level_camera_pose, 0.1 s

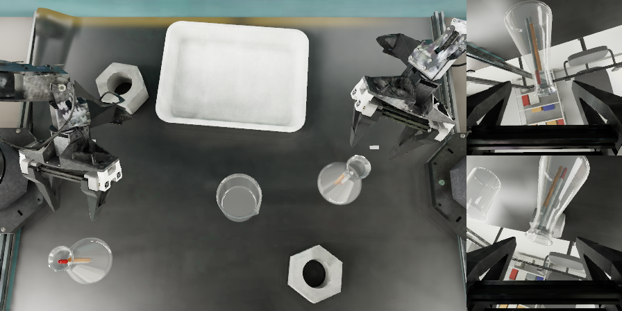R 221 653 195, -37 79 -49, 93 31 -21, 67. L -259 670 98, -5 68 -73, 94 -22 -26, 68. Camera 813, -1 96 26, 100 1 0
R555663299463579451593531479067 L435668275495568427594478474068

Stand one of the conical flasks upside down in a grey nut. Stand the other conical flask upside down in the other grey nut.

R557668299451557434586518453067 L432672271495541409599491491068
